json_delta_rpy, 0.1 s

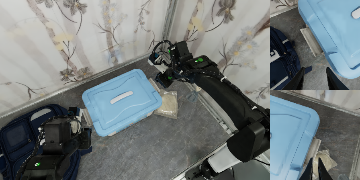R 436 -293 215, 51 20 -84, 35 -94 -1, 12. L 378 99 189, 48 -34 -81, -49 -87 7, 47. Camera 145 -9 787, 44 -24 -87, -48 -88 0

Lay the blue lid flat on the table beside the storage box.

{"right": {"position": {"x": 1.4, "y": 7.7, "z": 1.9}, "rotation": {"roll": 0.1, "pitch": -0.5, "yaw": 3.8}, "grip": 0.40}, "left": {"position": {"x": -12.7, "y": 5.0, "z": -1.1}, "rotation": {"roll": -1.4, "pitch": -1.4, "yaw": -2.9}, "grip": 0.73}}
